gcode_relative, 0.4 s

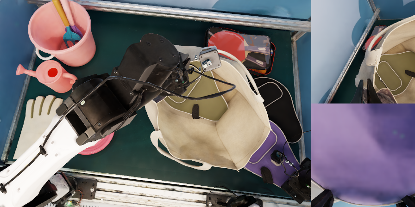R 119 -487 77, -11 -20 -97, 77 -64 4, 89. L 369 -38 390, 69 -52 -51, -73 -46 -51, 7. Camera 150 7 803, 25 2 -97, 11 -99 1

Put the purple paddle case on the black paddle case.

T1 G91 G1 X45.7 Y-22.1 Z12.3 A-0.7 B-0.6 C-3.8 S47.7
T2 G91 G1 X0.0 Y0.0 Z0.0 A0.0 B0.0 C0.0 S0.0
